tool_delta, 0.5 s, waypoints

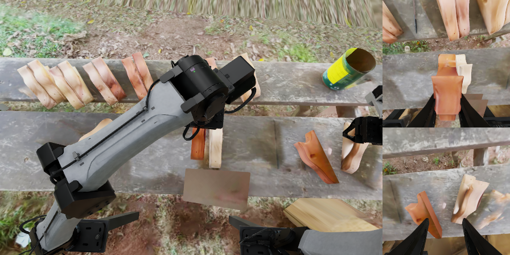R 468 518 169, 2 98 21, 99 1 -12, 61. L 19 479 205, 0 97 24, 99 2 -10, 34. Camera 630, -1 94 35, 100 1 0

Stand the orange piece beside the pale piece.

R508510496498503505501 L502500494498502500466
